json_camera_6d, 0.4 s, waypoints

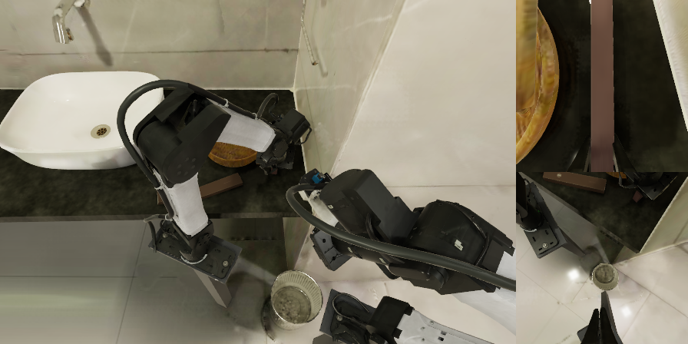R 112 111 517, -30 13 95, 82 -48 32, 0. L 53 -37 845, 8 10 99, 98 16 -10, 17. Camera 705, 0 -56 -83
{"right": {"position": [0.112, 0.111, 0.517], "rotation": [-0.497, -0.867, -0.039, 0.816, -0.482, 0.319], "gripper": 0.000}, "left": {"position": [0.053, -0.037, 0.845], "rotation": [0.169, -0.982, 0.089, 0.982, 0.161, -0.095], "gripper": 0.017}}

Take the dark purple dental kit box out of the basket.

{"right": {"position": [0.112, 0.112, 0.517], "rotation": [-0.497, -0.867, -0.038, 0.816, -0.482, 0.319], "gripper": 0.000}, "left": {"position": [0.033, -0.063, 0.782], "rotation": [0.289, -0.956, 0.047, 0.947, 0.279, -0.156], "gripper": 0.002}}
